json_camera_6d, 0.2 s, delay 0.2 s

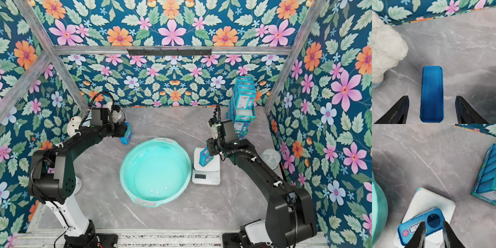R 120 87 874, -22 2 97, 94 -26 22, 23. L -333 15 991, 16 -9 98, 97 18 -14, 60. Camera 905, 0 -63 -78
{"right": {"position": [0.120, 0.087, 0.874], "rotation": [-0.259, -0.965, -0.039, 0.940, -0.261, 0.219], "gripper": 0.023}, "left": {"position": [-0.333, 0.015, 0.991], "rotation": [0.168, -0.979, -0.115, 0.972, 0.184, -0.143], "gripper": 0.060}}

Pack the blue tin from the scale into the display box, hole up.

{"right": {"position": [0.123, 0.097, 0.854], "rotation": [-0.317, -0.907, -0.277, 0.844, -0.403, 0.353], "gripper": 0.093}, "left": {"position": [-0.333, 0.015, 0.991], "rotation": [0.168, -0.979, -0.116, 0.973, 0.184, -0.143], "gripper": 0.060}}
